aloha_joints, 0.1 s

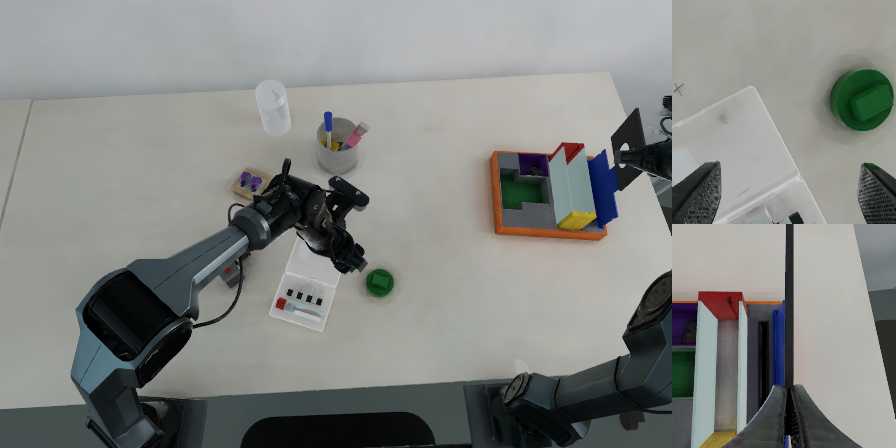R joints -38 102 -85 14 51 -37, 377 -548 205, 49 -13 -86, -14 -99 7, 4. L joints -36 116 -82 -17 55 12, 278 -15 95, -2 -25 -97, -73 -66 19, 76. Camera 10 -5 860, 39 -1 -92, -5 -100 -1
[-0.627, 2.023, -1.428, -0.290, 0.961, 0.208, 0.76, -0.666, 1.782, -1.485, 0.236, 0.893, -0.639, 0.04]

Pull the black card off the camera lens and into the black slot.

[-0.693, 2.064, -1.485, -0.247, 0.973, 0.324, 0.76, -0.661, 1.815, -1.450, 0.229, 0.907, -0.637, 0.00]
